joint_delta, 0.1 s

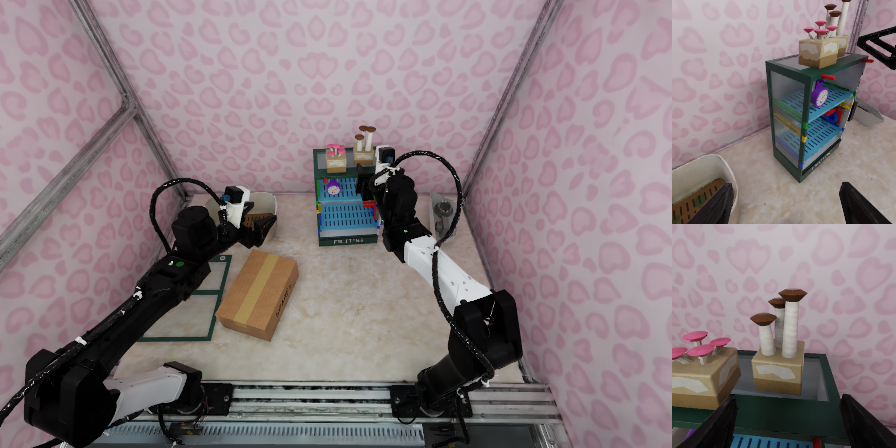R joints 20 88 71 19 9 0, 484 -159 370, 98 19 3, 19 -98 0, 75. L joints -18 67 52 5 17 4, 370 133 309, 81 -56 -18, -57 -82 -1, 77. Camera -145 -62 880, 64 0 -77, 1 -100 0

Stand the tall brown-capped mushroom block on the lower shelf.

R513522534465532507501 L500500500500500500501
